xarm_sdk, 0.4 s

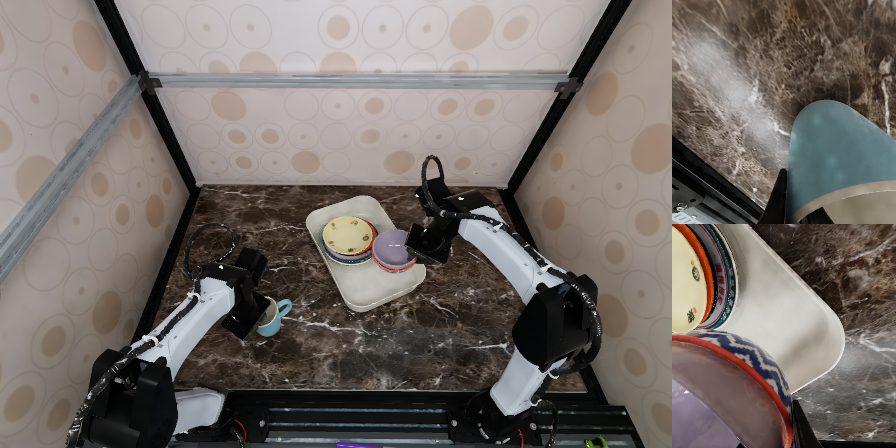R 344 -145 166, 15 22 -96, -36 -90 -27, 17. L 196 252 81, 4 -1 -100, 86 -51 4, 8. Camera -125 52 874, 63 0 -77, 1 -100 0
right.set_servo_cartesian([343.7, -144.7, 166.1, -164.6, -3.3, -22.5])
right.set_gripper_position(155)
left.set_servo_cartesian([196.1, 252.3, 81.3, 177.6, -0.6, 59.5])
left.set_gripper_position(74)

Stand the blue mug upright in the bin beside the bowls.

right.set_servo_cartesian([368.3, -142.8, 112.0, -160.8, -3.3, -20.3])
right.set_gripper_position(0)
left.set_servo_cartesian([197.6, 250.4, 84.7, 176.8, -0.4, 59.6])
left.set_gripper_position(0)
